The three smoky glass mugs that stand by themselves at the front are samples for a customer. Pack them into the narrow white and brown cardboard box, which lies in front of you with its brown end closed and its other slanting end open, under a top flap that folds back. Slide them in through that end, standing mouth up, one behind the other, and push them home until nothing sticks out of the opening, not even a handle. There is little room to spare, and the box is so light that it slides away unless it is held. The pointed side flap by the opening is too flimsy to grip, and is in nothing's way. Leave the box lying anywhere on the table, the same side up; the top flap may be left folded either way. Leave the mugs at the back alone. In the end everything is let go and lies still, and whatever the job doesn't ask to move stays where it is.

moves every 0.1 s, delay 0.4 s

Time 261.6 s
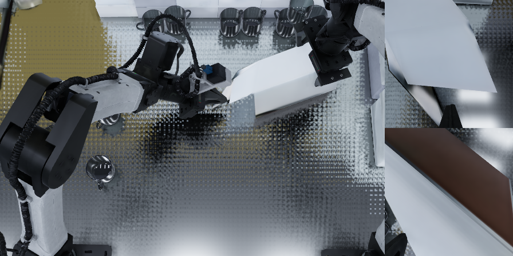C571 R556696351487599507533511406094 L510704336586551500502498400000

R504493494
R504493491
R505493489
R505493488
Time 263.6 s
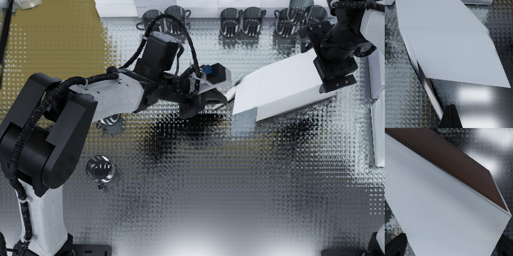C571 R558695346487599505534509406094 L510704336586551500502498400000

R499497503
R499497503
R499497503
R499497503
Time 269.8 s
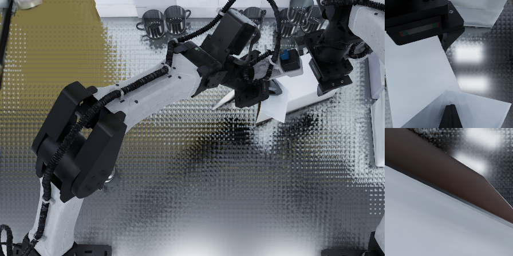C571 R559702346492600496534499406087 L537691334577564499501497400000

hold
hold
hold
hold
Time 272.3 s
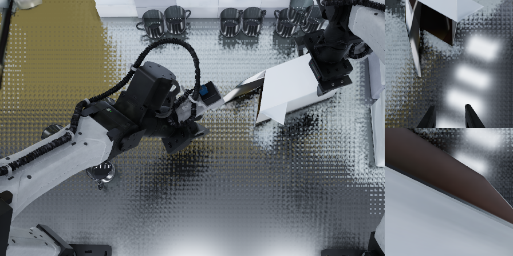C571 R559702346492600496534499406087 L496691316564573523540494408036

L461500490502486500511
L453505485501484501505
L463504488501487501500
L463505487500487502510
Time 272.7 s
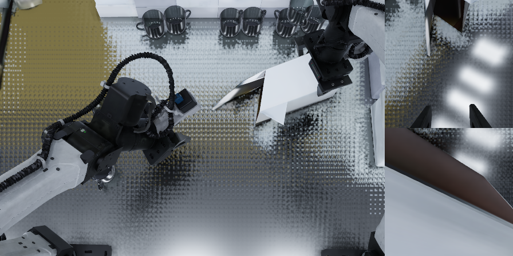C571 R559702346492600496534499406087 L486691313561572532551496414046

L459508485499486503510
L452510481499484503505
L461509484499487503500
L462511483499487503511
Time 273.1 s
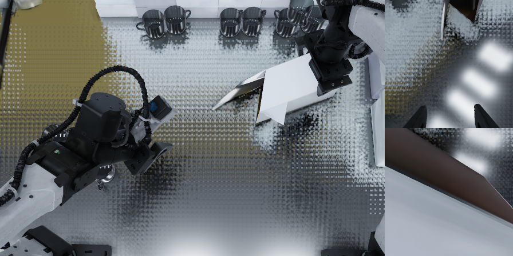C571 R559702346492600496534499406087 L475691310556572540561496421055

L459514482498487503511
L454515480498485503505
L463513482498488503500
L470513483497491503510
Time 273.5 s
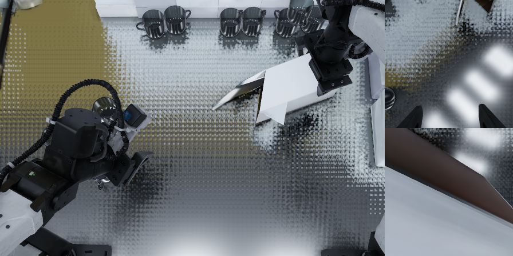C571 R559702346492600496534499406087 L464691306550573547571497429065

L473515484497493503510
L474515485498493503506
L479513485498496503500
L485512486499498502500
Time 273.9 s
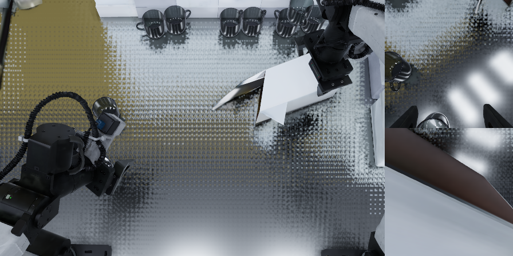C571 R559702346492600496534499406087 L452692302542574553580498441075

L488511488
L491510488499501501500
L493510489499501500500
L495509489
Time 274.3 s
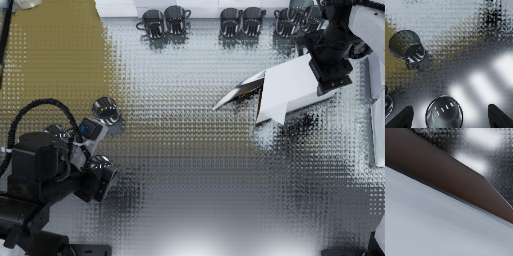C571 R559702346492600496534499406087 L444693300534575556586499449080

L495508490501501500500
L498508491
L501508492500503500500
L502508494500503499500
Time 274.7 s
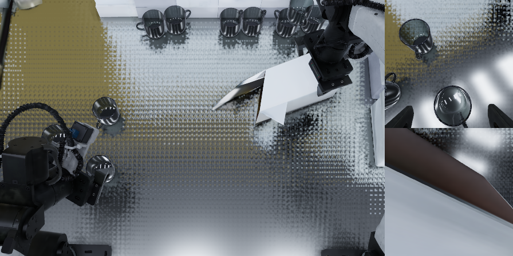C571 R559702346492600496534499406087 L441694298531576557588500453080

L502507495500503499500
L502507496501503499500
L502507496501503499500
L502505497501503499500
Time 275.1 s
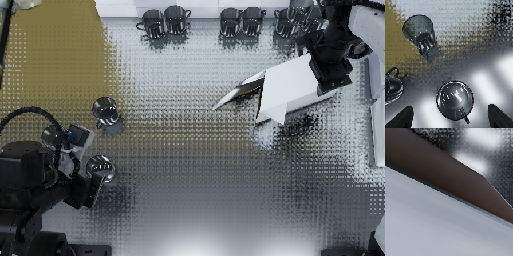C571 R559702346492600496534499406087 L440694297530576557588500453080

L502501499
hold
hold
hold
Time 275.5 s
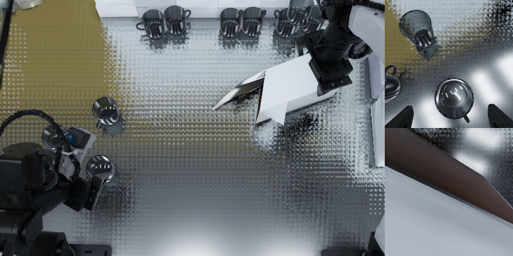C571 R559702346492600496534499406087 L440696296531576556588499452080

hold
hold
L501512501
L502521502
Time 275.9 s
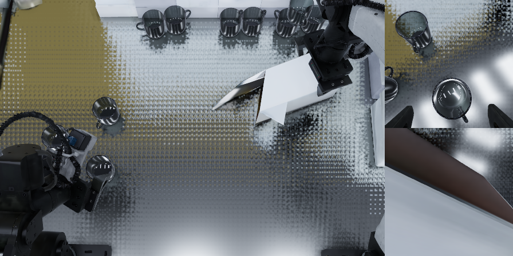C571 R559702346492600496534499406087 L440696296533576556587499451080

L503526503
L503518507503499500500
L502510511505498500495
L500507513505497501495
L499505513504496501495
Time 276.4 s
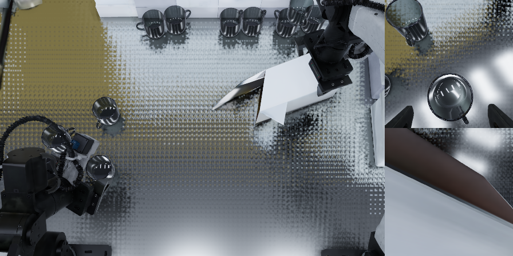C571 R559702346492600496534499406087 L440703294533578553587497450080

L498506512503496501500
L498506511502496501500
L497506510502496501500
L497506510502496502500
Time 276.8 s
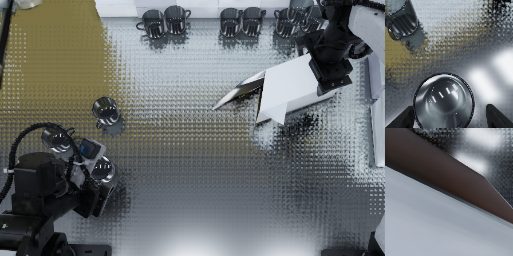C571 R559702346492600496534499406087 L442708295535577554586498448075

L497504509502496502500
L497501508502496502500
L496499508502496501500
L496499507502496501500
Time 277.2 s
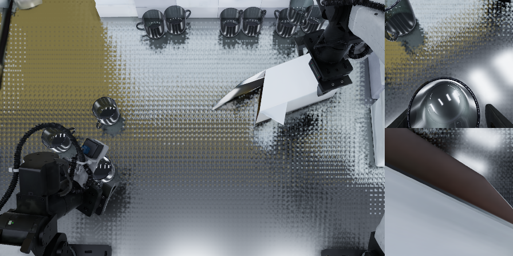C571 R559702346492600496534499406087 L442710296535576554586498448074

L496500506501496502500
L497501504501496502500
L497500504500496501500
L497500503
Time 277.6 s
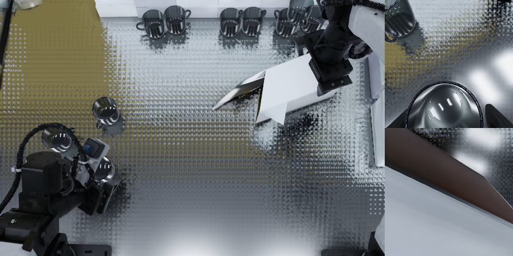C571 R559702346492600496534499406087 L443711297535576555586498448074

L498500502
hold
hold
hold
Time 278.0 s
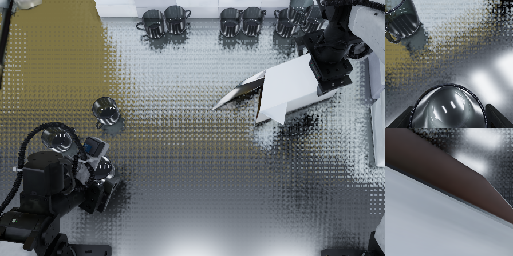C571 R559702346492600496534499406087 L442711298533576556587499451074

hold
L500499500500501500495
L500499500500501500495
L500499500500501500490
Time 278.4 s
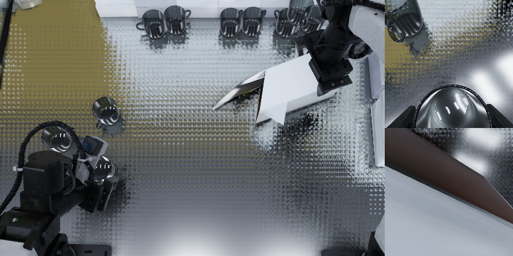C571 R559702346492600496534499406087 L442711298532576557588499452074

L501499500500501500490
L501499499500501500490
L501499500500501500490
L501499500500501500490
L501499500500501500490
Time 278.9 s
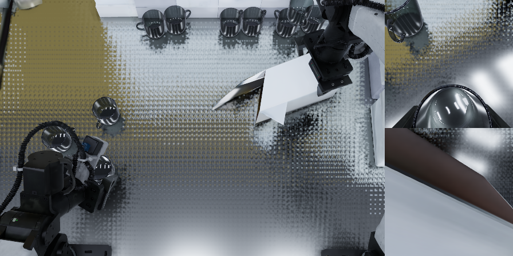C571 R559702346492600496534499406087 L442711298532576557588499452062

L501499500501501500490
L501499500501501500495
L501499500500501500495
L515486507500502500495
